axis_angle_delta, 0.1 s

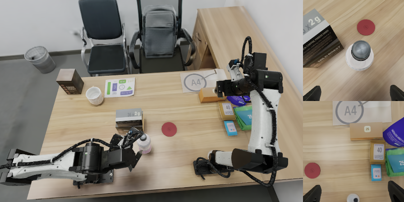R 274 -353 317, 47 1 -88, 0 -100 -2, 94. L 85 87 225, 50 -42 -76, -66 -75 -3, 93. Camera -110 4 919, 51 -2 -86, -8 -100 -2

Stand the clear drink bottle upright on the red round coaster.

right position: 0.0 0.0 0.0
left position: -0.6 -0.6 -0.9; rotation: -0.23 0.13 -0.97 4.2; gripper: 9.4
